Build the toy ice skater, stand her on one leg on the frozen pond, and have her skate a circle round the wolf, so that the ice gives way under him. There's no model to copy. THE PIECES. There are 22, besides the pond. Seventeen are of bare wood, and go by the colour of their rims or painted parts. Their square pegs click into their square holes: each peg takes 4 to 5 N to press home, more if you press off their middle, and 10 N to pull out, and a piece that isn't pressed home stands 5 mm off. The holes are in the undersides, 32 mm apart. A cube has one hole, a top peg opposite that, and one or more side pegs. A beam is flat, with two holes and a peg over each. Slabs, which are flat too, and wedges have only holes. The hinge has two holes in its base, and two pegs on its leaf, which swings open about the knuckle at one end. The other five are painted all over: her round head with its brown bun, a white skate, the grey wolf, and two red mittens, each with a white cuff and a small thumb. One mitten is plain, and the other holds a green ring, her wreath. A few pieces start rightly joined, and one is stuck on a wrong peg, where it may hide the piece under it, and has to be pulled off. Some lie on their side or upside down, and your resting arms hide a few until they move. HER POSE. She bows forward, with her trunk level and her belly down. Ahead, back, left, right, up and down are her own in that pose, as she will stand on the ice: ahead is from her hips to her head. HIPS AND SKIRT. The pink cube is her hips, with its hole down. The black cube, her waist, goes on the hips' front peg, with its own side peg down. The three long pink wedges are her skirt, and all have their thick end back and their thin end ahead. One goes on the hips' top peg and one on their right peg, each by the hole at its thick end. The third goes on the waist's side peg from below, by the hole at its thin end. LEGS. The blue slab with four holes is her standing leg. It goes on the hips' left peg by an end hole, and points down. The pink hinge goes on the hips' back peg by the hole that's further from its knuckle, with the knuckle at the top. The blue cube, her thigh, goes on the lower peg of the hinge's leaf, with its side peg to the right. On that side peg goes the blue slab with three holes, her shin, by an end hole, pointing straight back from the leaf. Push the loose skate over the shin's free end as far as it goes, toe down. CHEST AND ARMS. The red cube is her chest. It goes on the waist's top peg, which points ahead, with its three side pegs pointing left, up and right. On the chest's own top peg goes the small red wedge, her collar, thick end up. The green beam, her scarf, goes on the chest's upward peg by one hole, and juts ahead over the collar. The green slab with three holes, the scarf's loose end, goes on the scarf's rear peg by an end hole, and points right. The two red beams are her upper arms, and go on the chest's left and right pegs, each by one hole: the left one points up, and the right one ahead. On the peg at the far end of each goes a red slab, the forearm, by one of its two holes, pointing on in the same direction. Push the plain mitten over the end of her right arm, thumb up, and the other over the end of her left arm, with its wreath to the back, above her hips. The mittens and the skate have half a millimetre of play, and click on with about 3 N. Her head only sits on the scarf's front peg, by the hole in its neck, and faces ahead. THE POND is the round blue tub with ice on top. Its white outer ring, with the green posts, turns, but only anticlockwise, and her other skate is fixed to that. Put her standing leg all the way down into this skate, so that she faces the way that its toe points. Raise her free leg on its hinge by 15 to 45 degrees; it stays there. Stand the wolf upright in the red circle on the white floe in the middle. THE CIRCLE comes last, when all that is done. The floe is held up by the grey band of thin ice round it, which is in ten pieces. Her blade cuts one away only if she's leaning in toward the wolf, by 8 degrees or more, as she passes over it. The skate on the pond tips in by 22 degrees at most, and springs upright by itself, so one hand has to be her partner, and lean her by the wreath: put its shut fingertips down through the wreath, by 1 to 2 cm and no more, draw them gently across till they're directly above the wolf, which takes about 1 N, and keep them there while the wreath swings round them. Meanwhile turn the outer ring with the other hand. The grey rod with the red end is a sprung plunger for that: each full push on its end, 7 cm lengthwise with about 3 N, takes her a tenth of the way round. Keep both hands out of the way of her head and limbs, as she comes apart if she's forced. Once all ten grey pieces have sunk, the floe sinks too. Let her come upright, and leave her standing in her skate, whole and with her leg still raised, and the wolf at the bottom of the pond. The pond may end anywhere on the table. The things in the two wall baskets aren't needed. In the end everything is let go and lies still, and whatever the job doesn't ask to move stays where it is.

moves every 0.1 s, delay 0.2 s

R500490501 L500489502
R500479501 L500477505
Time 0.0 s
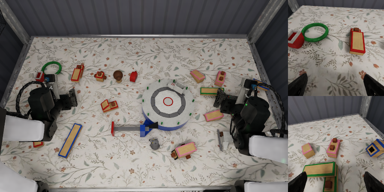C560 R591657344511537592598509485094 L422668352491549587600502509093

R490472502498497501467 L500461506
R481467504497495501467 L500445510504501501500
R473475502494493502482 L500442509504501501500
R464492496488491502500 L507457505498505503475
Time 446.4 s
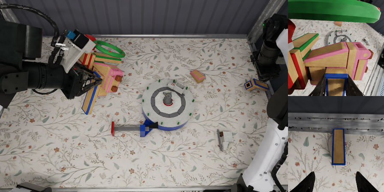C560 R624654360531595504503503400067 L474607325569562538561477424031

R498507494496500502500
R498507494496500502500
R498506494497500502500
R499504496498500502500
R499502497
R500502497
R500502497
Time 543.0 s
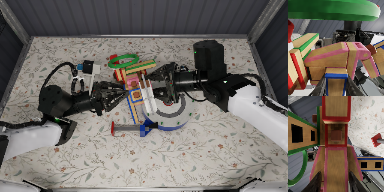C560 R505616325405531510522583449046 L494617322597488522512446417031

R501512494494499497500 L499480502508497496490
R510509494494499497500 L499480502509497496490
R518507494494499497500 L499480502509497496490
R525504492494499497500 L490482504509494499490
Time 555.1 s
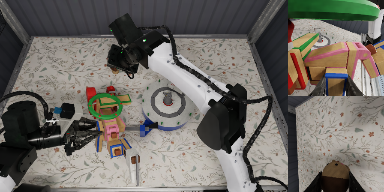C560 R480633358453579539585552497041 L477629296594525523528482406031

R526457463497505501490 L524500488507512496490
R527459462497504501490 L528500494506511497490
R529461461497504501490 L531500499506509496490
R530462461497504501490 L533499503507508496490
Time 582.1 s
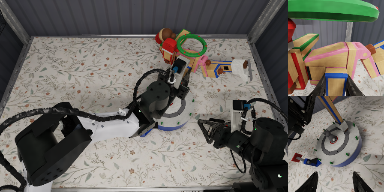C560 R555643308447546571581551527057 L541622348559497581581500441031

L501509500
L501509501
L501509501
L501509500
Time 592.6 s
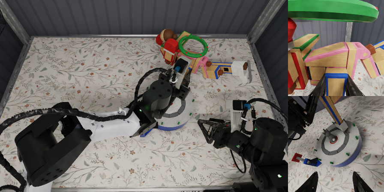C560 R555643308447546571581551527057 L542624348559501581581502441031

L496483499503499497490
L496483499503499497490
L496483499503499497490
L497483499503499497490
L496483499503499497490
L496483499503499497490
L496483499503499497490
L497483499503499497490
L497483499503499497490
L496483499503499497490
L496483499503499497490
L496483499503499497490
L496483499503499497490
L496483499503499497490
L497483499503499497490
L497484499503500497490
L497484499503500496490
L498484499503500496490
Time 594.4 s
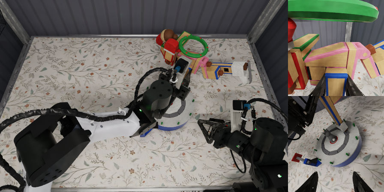C560 R555643308447546571581551527057 L542624348559502581581502441031

L498484498503500496490
L498484499503500496490
L498484499503499496490
L498484499503499496490
L498484499503500496490
L497484499503499496490
L497484499503500496490
L498484499503500496490
L497484499503499496490
L498484499503500496490
L498484499503500496490
L497484499503500496490
L498484498503500496490
L498484499503499496490
L498484499503499496490
L498484499503500496490
L497484499503499496490
L497484499503499496490
L498484499503500496490
L497484500503499496490
L497484500503499496490
L497484499503500496490
L497484499503499496490
L498484499503499496490
L498484499503500496490
L497488500503500496490
L497491500503500496490
L498494499503500496490
L498497499503500496490
L498498499503500496490
L498501499503500496490
L498504499503500496490
L499505499503500496490
L499505500503500497490
L499505500503500497490
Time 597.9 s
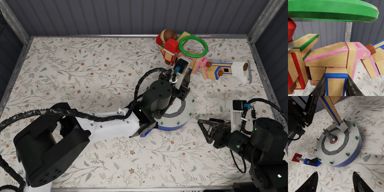C560 R555643308447546571581551527057 L542624348559501581580502441031

L499505500503500497490
L499505500503500497490
L499505500503500497490
L500505500502500497490
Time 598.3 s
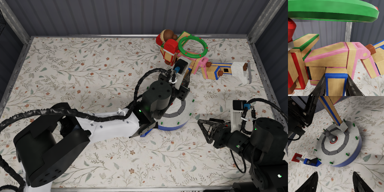C560 R555643308447546571581551527057 L542624347559501580580502441031

L500505500502500497490
L500505501502500497490
L500505501502500497490
L500505501502500497490
L500505500502500497490
L500505500502500497490
L500505501502500497490
L500505501502500497490
L499508501503500497490
L498511500504500496490
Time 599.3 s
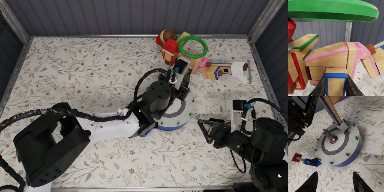C560 R555643308447546571581551527057 L541624347559501580580502441031

L498514501503500497490
L499517502
L500521502500500501490
L500525502
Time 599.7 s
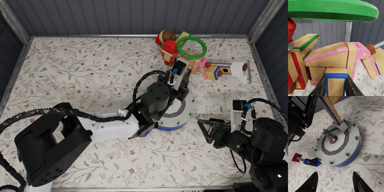C560 R555643308447546571581551527057 L541624347559498580580501441031

L500529502498500503490
L500533502497500504490
L500533502497500504490
L500532502497500504490
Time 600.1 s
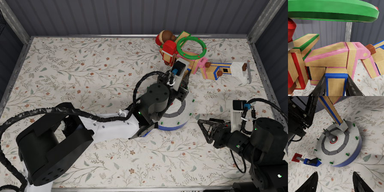C560 R555643308447546571581551527057 L541624347559497580580501441031

L500532502498500504490
L500532502498500504490
L500529502498500503490
L500525501499500502490
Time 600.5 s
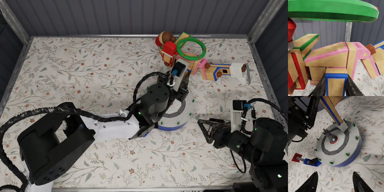C560 R555643308447546571581551527057 L541625347559497580580501441031

L499520501
L499517501500500500490
L500515501
L500511501501500499490
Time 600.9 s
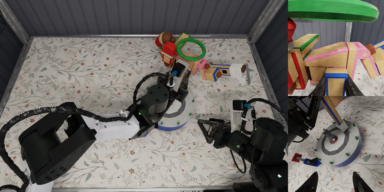C560 R555643308447546571581551527057 L541626347559497580580501441031

L500511501
L500512501
L500512501
L500512501
L500512502
L500512501
L500512501
L500511501
L500511501
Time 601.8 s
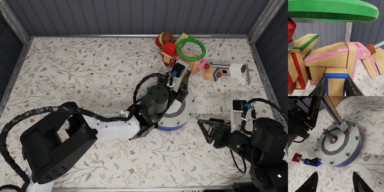C560 R555643308447546571581551527057 L541626347559496580580500441031

L500511501
L500511501
L500511501
L500510501
L500510501
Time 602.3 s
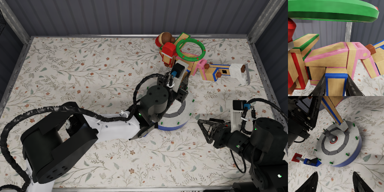C560 R555643308447546571581551527057 L541626347559495580581500441031

L501510502
L501510502
L501510502
L503511500498500503490
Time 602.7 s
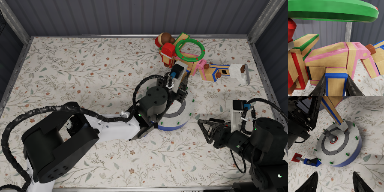C560 R555643308447546571581551527057 L541626347559494580581500441031

L505512499497501504490
L504525499494500508490
L504539499491500511490
L502552499488500515490
L500565499486500518490
L500564500486500518490
L500564499486500518490
L501566499486500518490
L501568498486500518490
L500570498486500518490
L500573499486500518490
L500573499486500518490
L500572499486500518490
L501572498485500518490
L501572498485500519490
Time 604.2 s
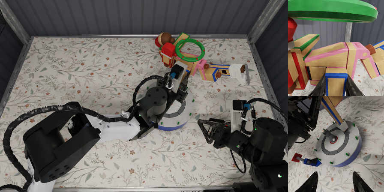C560 R555643308447546571581551527057 L541626347559493580581500441031

L501572498485500519490
L500572498485500519490
L500572499485500519490
L500572499485500519490
L500572499485500519490
L500572498485500519490
L500572498485500519490
L500572498485500519490
L500572498485500519490
L500500500500500500490
hold
L501502500
L501503499
L502511500497500504490
L503519500495500506490
L503528501493500509490
L503534501491500511490
L503536501491500512490
L503541501490500513490
L502545501489500514490
L502548500489500515490
L502549500489500515490
L502552500488500516490
L502554500487500517490
L501547500489500515490
L501544500489500515490
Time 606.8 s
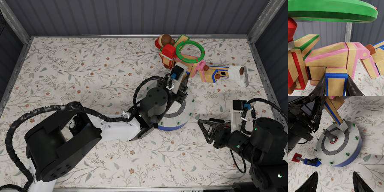C560 R555643308447546571581551527057 L541629347559496580581501441031

L501544500488500515490
L501544500488500515490
L501544500488500515490
L502544500489500516490
L502544499490500516490
L501544499490500515490
L500544498491500514490
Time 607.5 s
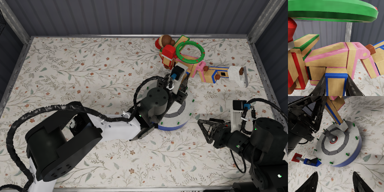C560 R555643308447546571581551527057 L541629347559496580581501441031

L499544498491500514490
L499544498491500513490
L499543499491500513490
L499544499491500513490
L500544499490500513490
L500544499490500514490
L500543499490500514490
L500543499490500514490
L500543499490500514490
L500543499490500514490
L500543499490500514490
L500543499490500513490
L500542499490500513490
L499542499490500513490
L499542500490500513490
L499542500490500513490
L499542499490500513490
L500542499490500513490
L500540499491500512490
L501538499491500512490
L501536500491501511490
L501533500492501510490
L501533500491501510490
L502533500491501510490
L503533499491501510490
L503533499492501511490
L502533499492501510490
L502533499493501510490
L501533499493501510490
L501533499492501509490
L501533500492501510490
L502533500492501510490
L502533499492501510490
L502533499492501510490
L502533499492501510490
L502533499492501510490
L502533499492501510490
L501532500492501510490
L501532500492501510490
L501532500492501510490
L502532499492501510490
L502532499492501510490
L501516499496500505490
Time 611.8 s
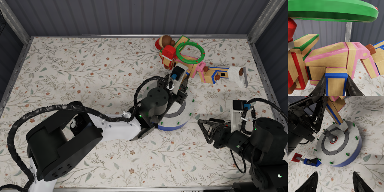C560 R555643308447546571581551527057 L541629347559497580581501441031

L500500500500500500490
L500499500500500499490
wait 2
L500499500500500499517
L500499500500500499517
L500499500500500500516
L499491500
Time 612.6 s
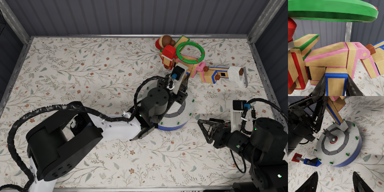C560 R555643308447546571581551527057 L542632348559499580580502441046

L498481499503500495500
L498477499504500494500
R500489504499500498460 L493477491504500494500
R500477509499500496460 L489477484504500494500
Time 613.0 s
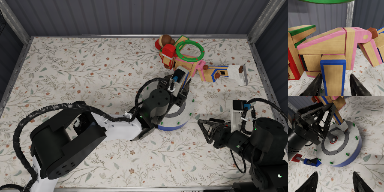C560 R555643308447546571581551527057 L542635348560502580580503440047

R499464515499500494461 L485475480504499494500
R499456518500499492482 L485460480506499490500
R499458517499499491495 L486444481509499487500
R500475510498500492500 L489437488510498485500
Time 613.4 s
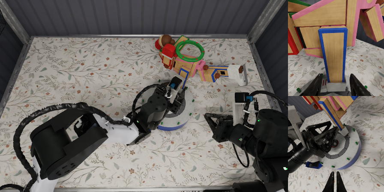C560 R555634313449548571583549527000 L538646343560512579579506439047

R499478510497499491500 L487441491510497486460
R499478512496499490500 L485447491509497487460
R498466517498499490500 L482452489508497488474
R499471514499499491500 L485451491508497488500
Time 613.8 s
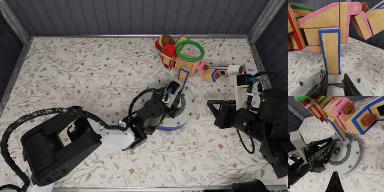C560 R554624318452553569586544526000 L536643339561510578578506438004

R498476513498499490500 L484451499506498490500
R497475514497499489500 L481455505504500492500
R494469520497498488500 L478461509502501495500
R496476515498499490500 L480466509501501495500
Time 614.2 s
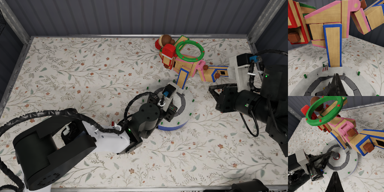C560 R553615325455558568589537527000 L533642337561511578578506438000

R496480515498499489500 L480474510498502498500
R495481516496499487500 L479480509496503499500
R491475523496498486500 L475482512493504501500
R494481518498498488500 L479478510495503498500
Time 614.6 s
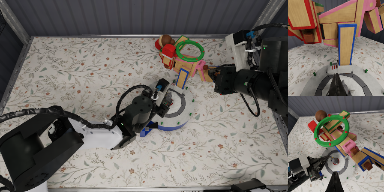C560 R551605332459563566591530528000 L527644341561519576577506437000

R493486516497498487500 L479479506494504498500
R491488517496498484500 L480481503493504498500
R486483525496497482500 L475482504491505498500
R491489518497498485500 L479478504494503497500
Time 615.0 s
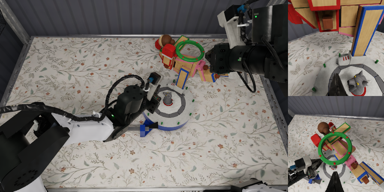C560 R547597341465568565593520530000 L519648344562532572575504434000

R493503514494498484500 L475481500491503496500
R492512512491497481500 L471485497488504497500
R490511511492497483500 L475482496489503496500
R495520504490497486500 L469482495487502495500
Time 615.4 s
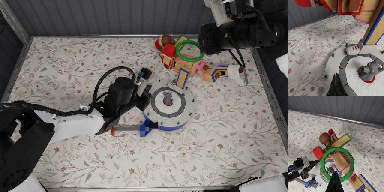C560 R542593350472573562594508532000 L511652345562545564573497432000

R504527493488499489500 L469484489485503495500
R506520491491500492500 L476482489488503494500
R504511493495500495500 L472481486487502493500
R503506495497500496500 L471482481484502492500
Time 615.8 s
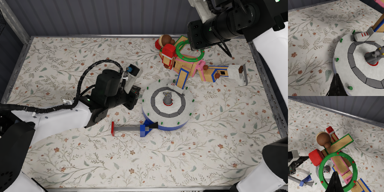C560 R540599352478581555594503535000 L499654345562557555573485433000

R502505496498500497500 L478480484488502493500
R502504496498500497500 L475479481487501491500
R501504496498499497500 L475479476484501490500
R501504496498499497500 L472476470481501488500
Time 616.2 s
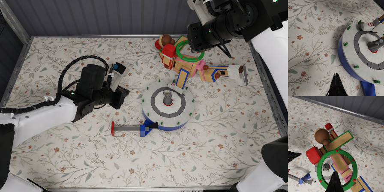C560 R541599352478581554594502534000 L490656341563564544573471438000

R501504496498500497500 L469474468480499487500
R501504496498500498500 L474472464480499485500
R501504496498500498500 L477471461479499484500
R501504496498500498500 L480473460479498482500
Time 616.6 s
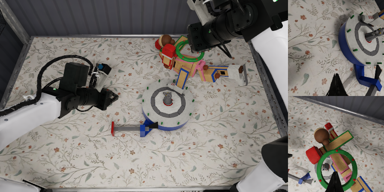C560 R541600352479582554594502534000 L479653334568567531571452448000

R501504496498500498500 L482475460479498482500
R501504496498500498500 L486482463480497480500
R501504497 L488489466480497480500
R500503497 L490502469481496479500
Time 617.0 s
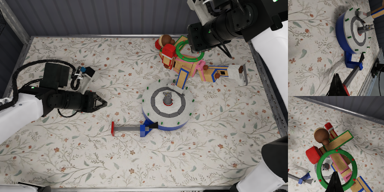C560 R541600352479582554594502534000 L471650325575563520565433466000

R500502498 L490511473483495478500
R499502499 L492519474484494477500
R499501499 L494520479486494478500
L497508488493495482500
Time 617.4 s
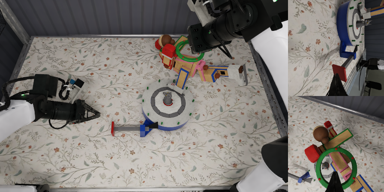C560 R541600351480582553594501534000 L466657315584553512554417489000

L504500493498496484500
L508497495500496485500
L509499494499496486500
L508498497499496488500
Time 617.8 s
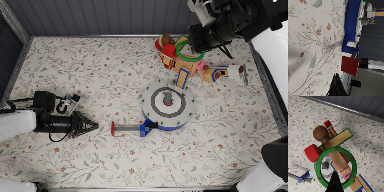C560 R541600351480583553594501534000 L465664309589543512543410502000

L509492502502497491500
L510487505504498493500
L512485506505500495500
L512484505505500495500
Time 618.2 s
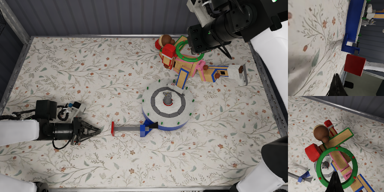C560 R541600351480583552594501534000 L467667307591538514537408509000

L512483505505500496500
L511484504505500496500
L508484505506500497500
L504485505506499497500
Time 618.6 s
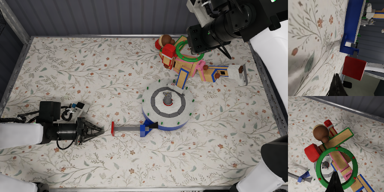C560 R541601351480583552594501534000 L471667307592536514535407510000

L502486505506499498500
L502486504506500498500
L501486504506500498500
L501487503506500498500
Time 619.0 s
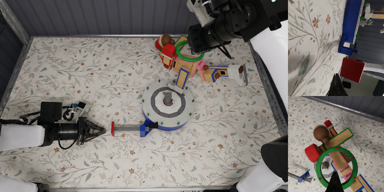C560 R541600351480583552594501534000 L471666308592536514534407510000

L502487503506500498500
L502487503506500498500
L502487503506501498500
L501487503506501499500
